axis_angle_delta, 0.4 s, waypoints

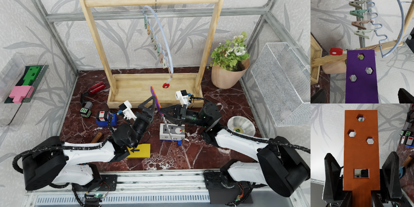R 222 -18 263, 20 98 8, 19 4 -98, 22. L 259 25 273, 87 -46 16, -22 -7 97, 91. Camera -145 2 867, 56 1 -83, -2 -100 -3

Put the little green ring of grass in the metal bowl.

right position: -0.4 -0.4 -0.2; rotation: -0.54 -0.66 0.52 3.5; gripper: 0.0
left position: -4.2 3.6 -1.8; rotation: 0.68 -0.47 -0.56 12.6; gripper: 9.2
